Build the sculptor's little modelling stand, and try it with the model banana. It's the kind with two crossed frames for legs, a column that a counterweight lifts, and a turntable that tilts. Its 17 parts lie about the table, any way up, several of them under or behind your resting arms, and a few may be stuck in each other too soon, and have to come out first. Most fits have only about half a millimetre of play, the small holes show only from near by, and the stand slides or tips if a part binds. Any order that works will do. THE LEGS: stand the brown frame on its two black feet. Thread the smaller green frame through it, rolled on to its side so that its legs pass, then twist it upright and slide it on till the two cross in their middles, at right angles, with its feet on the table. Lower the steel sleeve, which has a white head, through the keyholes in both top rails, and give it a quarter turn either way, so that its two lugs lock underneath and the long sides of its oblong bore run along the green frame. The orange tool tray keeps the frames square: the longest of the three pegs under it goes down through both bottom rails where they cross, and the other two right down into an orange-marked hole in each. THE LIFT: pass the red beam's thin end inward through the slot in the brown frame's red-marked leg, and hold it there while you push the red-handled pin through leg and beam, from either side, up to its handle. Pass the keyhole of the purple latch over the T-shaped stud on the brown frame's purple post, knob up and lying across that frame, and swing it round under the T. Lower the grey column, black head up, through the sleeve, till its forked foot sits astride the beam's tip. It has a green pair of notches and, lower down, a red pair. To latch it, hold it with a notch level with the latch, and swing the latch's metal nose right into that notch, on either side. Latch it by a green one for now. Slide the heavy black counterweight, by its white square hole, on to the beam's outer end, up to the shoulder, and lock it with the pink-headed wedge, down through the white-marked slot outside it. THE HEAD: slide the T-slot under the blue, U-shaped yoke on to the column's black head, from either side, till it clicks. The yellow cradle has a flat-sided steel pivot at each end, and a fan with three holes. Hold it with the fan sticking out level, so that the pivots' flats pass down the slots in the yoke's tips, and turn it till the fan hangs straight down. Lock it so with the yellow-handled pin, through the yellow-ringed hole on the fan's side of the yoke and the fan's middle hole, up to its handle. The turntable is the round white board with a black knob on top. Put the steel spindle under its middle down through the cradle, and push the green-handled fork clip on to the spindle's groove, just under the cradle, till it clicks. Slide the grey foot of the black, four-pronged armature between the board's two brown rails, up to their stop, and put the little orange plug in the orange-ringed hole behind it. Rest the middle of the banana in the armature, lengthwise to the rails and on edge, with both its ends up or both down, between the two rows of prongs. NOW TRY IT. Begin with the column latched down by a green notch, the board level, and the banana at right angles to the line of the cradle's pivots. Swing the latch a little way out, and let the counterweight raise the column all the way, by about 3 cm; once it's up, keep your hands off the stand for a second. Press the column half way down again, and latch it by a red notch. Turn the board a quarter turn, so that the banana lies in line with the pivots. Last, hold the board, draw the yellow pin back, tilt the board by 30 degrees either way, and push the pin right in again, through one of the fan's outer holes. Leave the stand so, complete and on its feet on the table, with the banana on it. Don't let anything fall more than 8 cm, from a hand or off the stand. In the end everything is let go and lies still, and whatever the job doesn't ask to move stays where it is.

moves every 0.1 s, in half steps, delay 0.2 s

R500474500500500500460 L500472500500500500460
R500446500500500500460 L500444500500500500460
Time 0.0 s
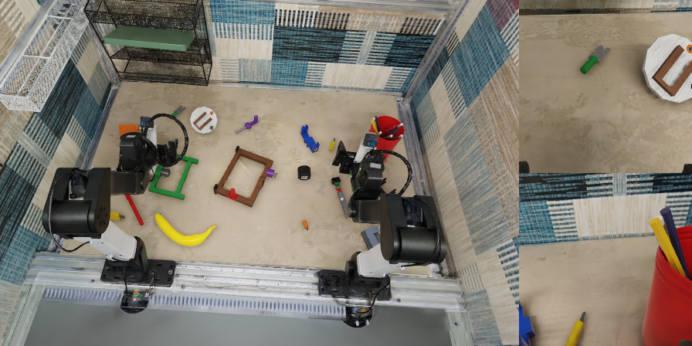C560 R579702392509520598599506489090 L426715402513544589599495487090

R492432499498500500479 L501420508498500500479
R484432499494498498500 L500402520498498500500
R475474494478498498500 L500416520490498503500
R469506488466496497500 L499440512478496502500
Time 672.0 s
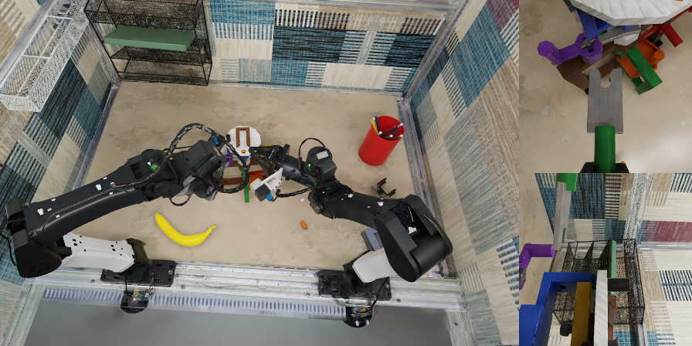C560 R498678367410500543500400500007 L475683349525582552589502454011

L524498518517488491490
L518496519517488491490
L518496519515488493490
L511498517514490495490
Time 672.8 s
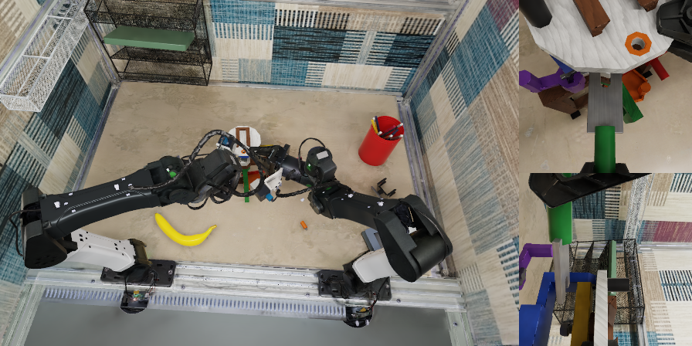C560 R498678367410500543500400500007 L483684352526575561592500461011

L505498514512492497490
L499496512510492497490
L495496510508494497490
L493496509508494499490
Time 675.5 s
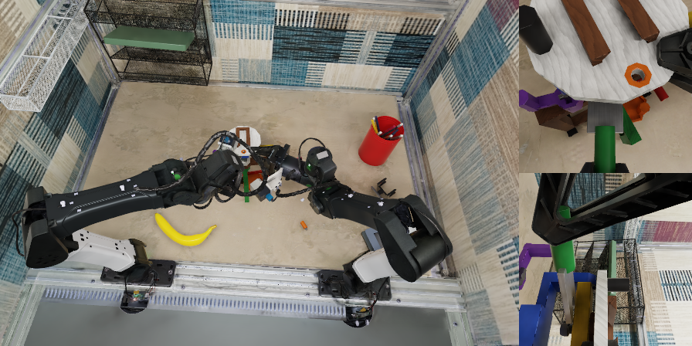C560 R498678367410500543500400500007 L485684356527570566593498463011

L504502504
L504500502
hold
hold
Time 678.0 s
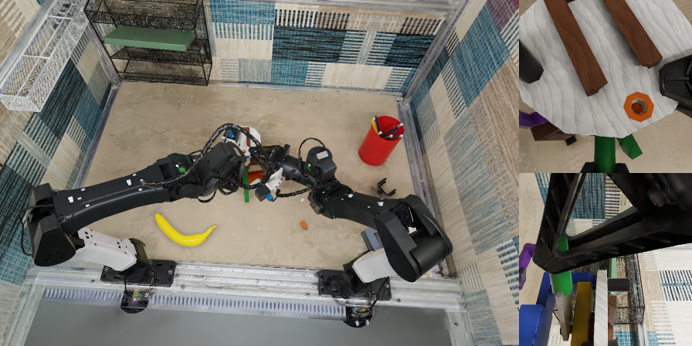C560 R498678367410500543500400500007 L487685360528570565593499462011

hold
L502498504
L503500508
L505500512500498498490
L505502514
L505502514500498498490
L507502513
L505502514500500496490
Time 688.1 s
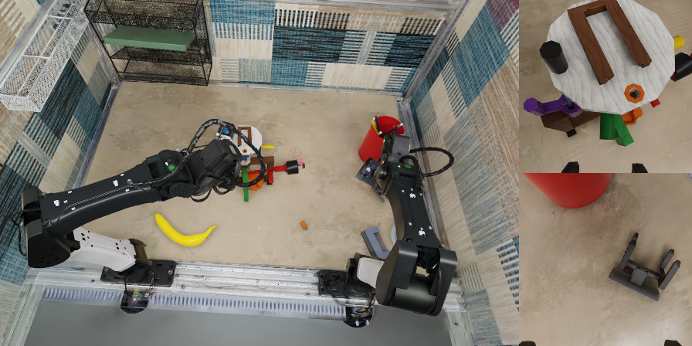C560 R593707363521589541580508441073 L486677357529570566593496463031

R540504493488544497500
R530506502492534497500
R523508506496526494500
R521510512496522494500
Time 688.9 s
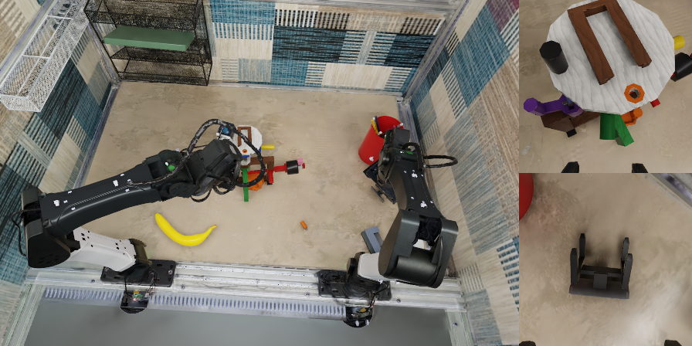C560 R600712362529593523557503418073 L486677357529569566593496463031

R518502519499512492500
R515496517499510492500
R513492515501506492500
R513490513501504492500
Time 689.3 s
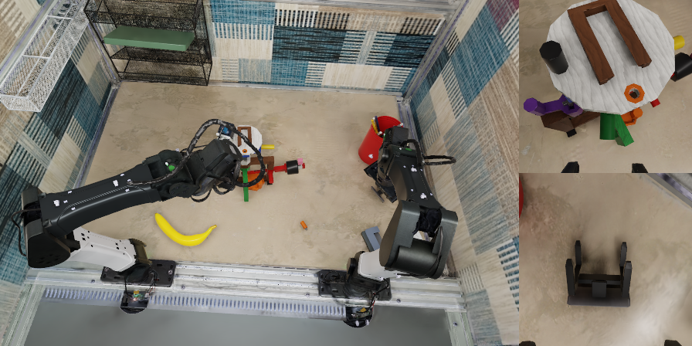C560 R601714363530593520552501415073 L486677357529569566593496463031

R511494511499504492500
R511494509499504492500
R509494507500502494500
R504496504
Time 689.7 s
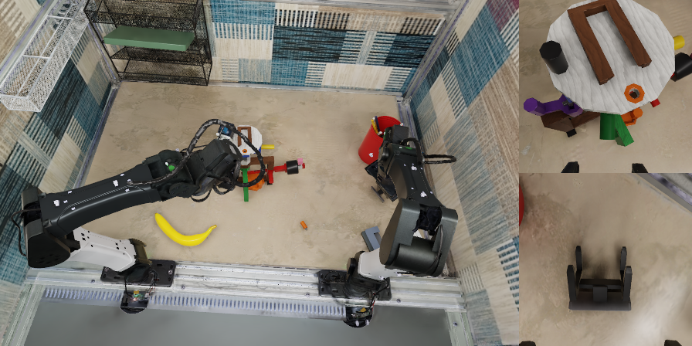C560 R602713364532593520551501414073 L486677357529569566593496463031

hold
hold
hold
hold
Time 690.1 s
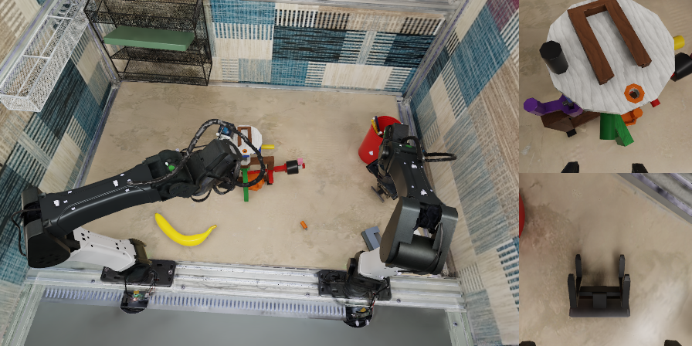C560 R603713364534592520550500414073 L486677357529569566593496463031

R508526505
R517544509
R519548509
R516552503
R516546503
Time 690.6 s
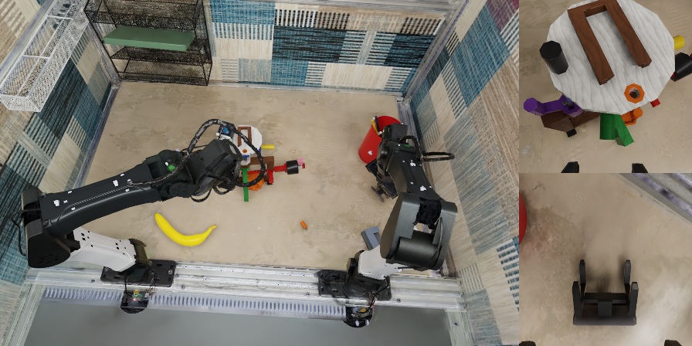C560 R604715366534592520550500414073 L486677357529569566593496463031

R514542503
R512540501
R508532499
R506528498
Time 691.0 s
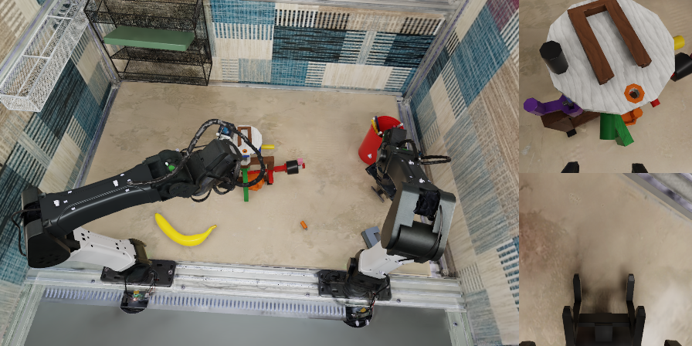C560 R606721367535592520550499413073 L486677357529569566593496463031

R506528496
R507530493
R505532492
R505530492
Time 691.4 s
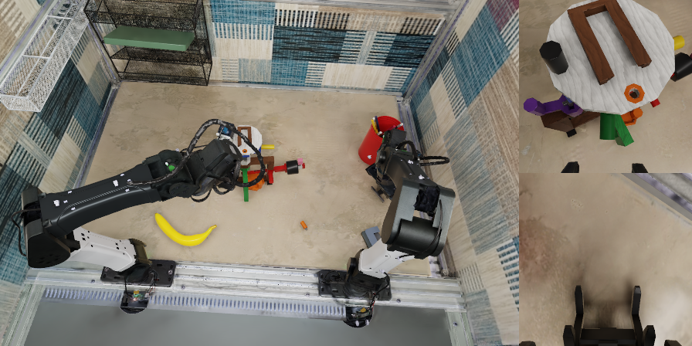C560 R607724369536591521550500414073 L486677357529569566593496463031

R501524492
R499518490
R499516488
R497516486
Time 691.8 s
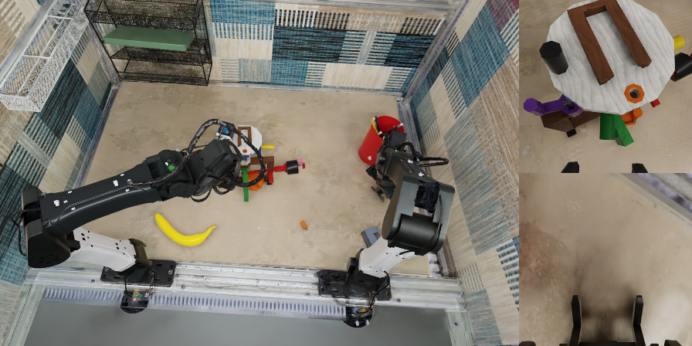C560 R608726370536591521550500413073 L486677357529569566593496463031

R497516486
R497514488
R498506494
R498504498
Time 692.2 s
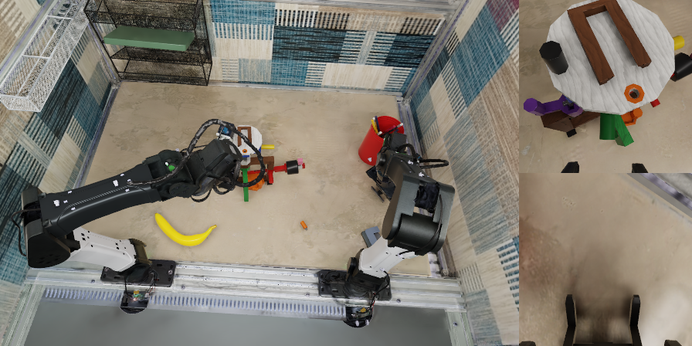C560 R608727368535592520550500414073 L486677357529569566593496463031

hold
hold
R500500500502502500460
R500500498502502500460
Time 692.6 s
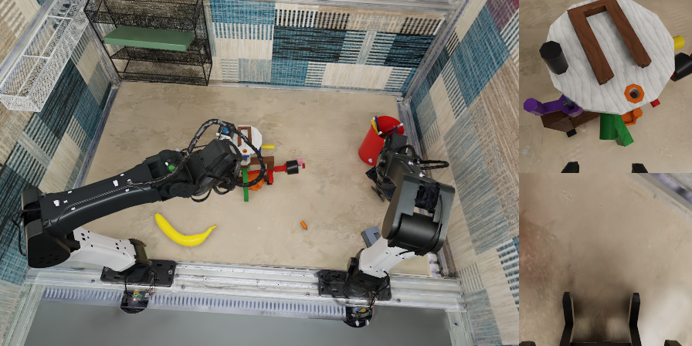C560 R608728368534592520551500414073 L486677357529569566593496463031

R500500500500502500460
R500500500500502500460
R500500500500500500460
R500500500500500500460
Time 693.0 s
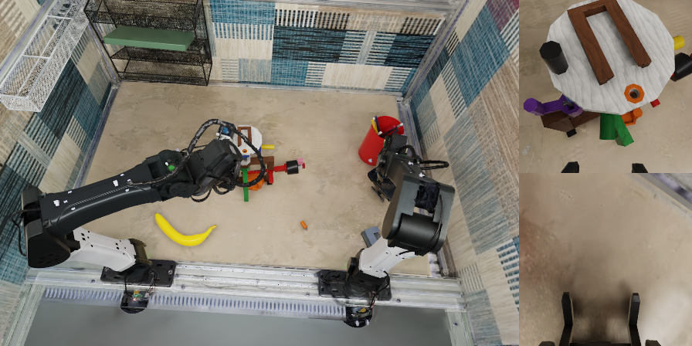C560 R608728368534592520551500414051 L486677357529569566593496463031

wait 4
R500484500 L470504502498494500500
R500470498 L440508505496490502500
R500456498 L414512507494486504500
R500452500 L424518504493488507500
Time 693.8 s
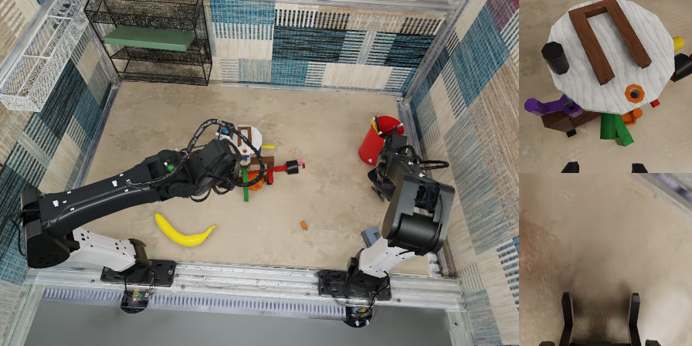C560 R608728368534592520551500414051 L484677357529569566593495464031

R495430508506496500490 L424528500491488511500
R487412509510494499490 L422536498487490513500
R481398510512490499490 L407538497487488515500
R483416507510492497490 L427530496489492511500
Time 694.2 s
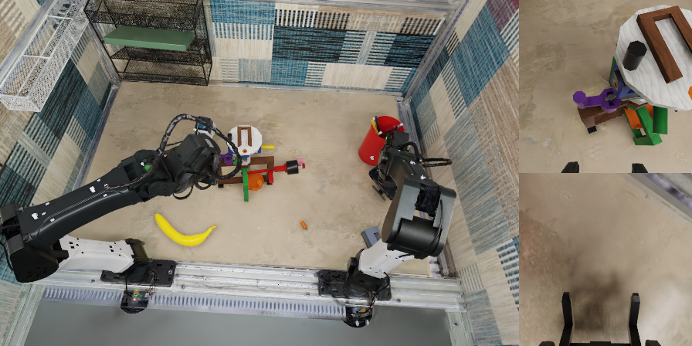C560 R607723367533592519551500414051 L473676359524569569596493473031

R474418504510488499490 L431530493489494511500
R466418499510486501490 L427532494487494511500
R462402497514484501490 L413536497485490513500
R470414502514486501490 L435530493487494511500
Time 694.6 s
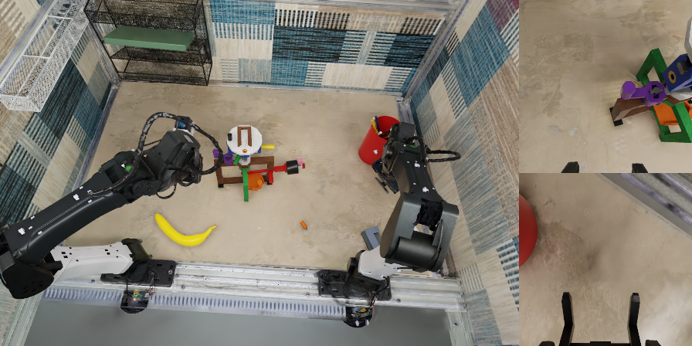C560 R606712368533591525553504415051 L460677360518570569598494480031

R466416501516484501490 L443530491487496511500
R459420495514482503490 L445534490487498511500
R451408494518478505490 L431534493487494511500
R462416499518482503490 L449530492489498509500
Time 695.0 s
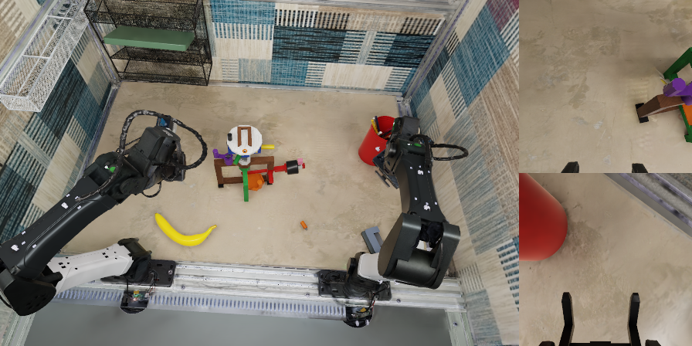C560 R601701368531589533557511419051 L449678360512572568599496488031

R458416499520478504490 L453526492487500507500
R448422498521474506490 L451528492487500507500
R442418501523472508490 L443530493487496507500
R436410505529468508490 L469524494489510507500
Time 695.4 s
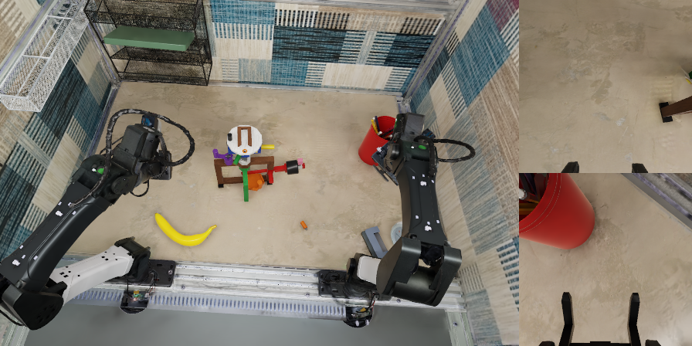C560 R596690367526586543563519425051 L440679361506574567600497494031

R433408509533464509490 L498518498488524505500
R443426509527470508490 L512516501490526503500
R439426513529466508490 L531508506492536503500
R431424518533462509490 L547500510496546500500
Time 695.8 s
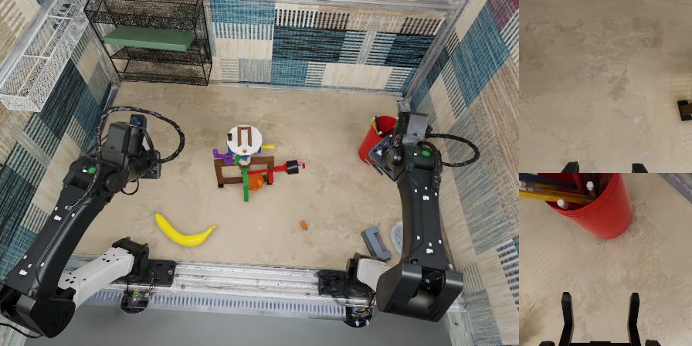C560 R588680367515581556571530436051 L434680361505576565600499493031

R422418524537456511490 L560490517500554500500
R418408531543452511490 L566480523502558498500
R419408537545450510490 L568474523506560496500
R417406539547450510490 L568474523506560496500
